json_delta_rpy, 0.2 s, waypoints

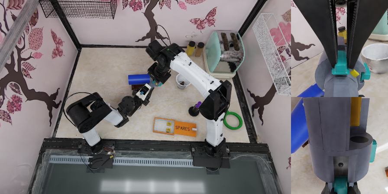R 321 -5 196, 13 22 -97, -59 -77 -25, 11. L 302 23 153, 80 -60 -1, -58 -78 -25, 34. Camera -130 20 875, 46 3 -89, 3 -100 -2

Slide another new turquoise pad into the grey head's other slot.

{"right": {"position": {"x": 6.7, "y": -6.0, "z": 0.0}, "rotation": {"roll": -0.3, "pitch": -0.2, "yaw": 0.9}, "grip": 0.07}, "left": {"position": {"x": -0.1, "y": 0.1, "z": -0.5}, "rotation": {"roll": 0.0, "pitch": 0.1, "yaw": 0.0}, "grip": 0.00}}
